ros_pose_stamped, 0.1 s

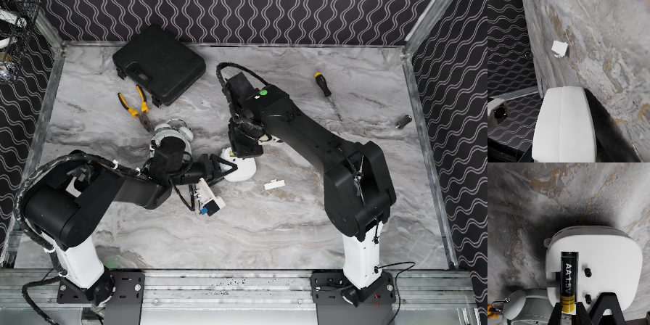R 338 -18 86, 1 28 -96, -97 -22 -7, 14. L 295 0 45, 22 -89 -40, -5 40 -92, 39. Camera 0 -28 852, 37 -1 -93, 0 -100 1
right_pose: {position: {x: 0.3377, y: -0.0182, z: 0.0858}, orientation: {x: -0.775, y: 0.616, z: 0.086, w: 0.113}}
right_gripper: {position: 0.0138}
left_pose: {position: {x: 0.2949, y: 0.0005, z: 0.0451}, orientation: {x: -0.083, y: 0.833, z: -0.542, w: 0.079}}
left_gripper: {position: 0.0387}

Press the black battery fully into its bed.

right_pose: {position: {x: 0.3380, y: -0.0180, z: 0.0858}, orientation: {x: -0.775, y: 0.616, z: 0.086, w: 0.113}}
right_gripper: {position: 0.0050}
left_pose: {position: {x: 0.2949, y: 0.0005, z: 0.0451}, orientation: {x: -0.084, y: 0.833, z: -0.542, w: 0.079}}
left_gripper: {position: 0.0000}
